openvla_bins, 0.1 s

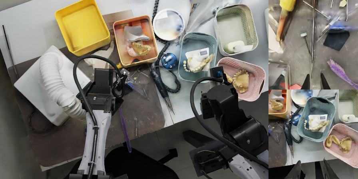R 226 8 963, -10 -44 89, 98 -20 1, 36. L -90 27 1127, 3 -6 100, 82 58 1, 16. Camera 1163, 0 -5 -100

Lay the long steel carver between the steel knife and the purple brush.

128 128 128 128 128 128 103 127 128 129 128 128 128 42
